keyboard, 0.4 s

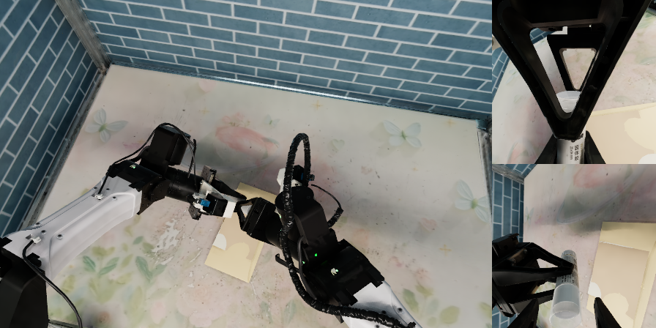R 7 605 175, -54 65 54, 71 69 -12, 51. L -18 629 198, 89 43 -15, -34 41 -85, 24. Camera 763, 0 91 42, 100 0 0

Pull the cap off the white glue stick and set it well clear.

R> a1 r2 x39 L> x12
